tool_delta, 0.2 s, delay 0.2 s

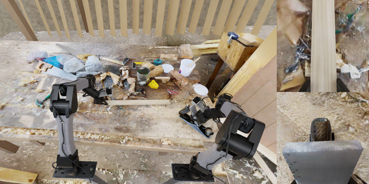R 376 737 422, -39 85 36, 78 9 62, 55. L -215 794 562, 58 82 1, 3 -1 -100, 35. Camera 817, 2 77 64, 100 -2 0

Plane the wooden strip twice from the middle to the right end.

R548512463490518489459 L500500500500500500465
